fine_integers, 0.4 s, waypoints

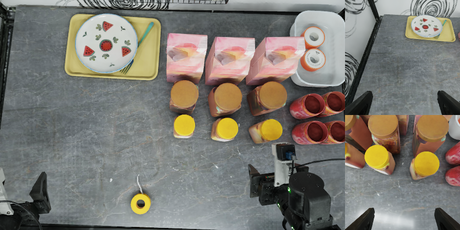R 258 -244 180, 57 12 -81, 15 -99 -3, 85. L 220 326 248, 78 8 -62, 10 -99 0, 90. Camera 277 3 865, 15 -1 -99, 2 -100 1
25821,-24419,18004,-29102,-2062,-9307,8474,22041,32605,24828,-27809,-1435,-13518,8956

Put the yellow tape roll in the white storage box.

15103,-13711,16034,-29093,-1944,-10010,8620,22038,32588,24841,-27811,-1406,-13514,9000
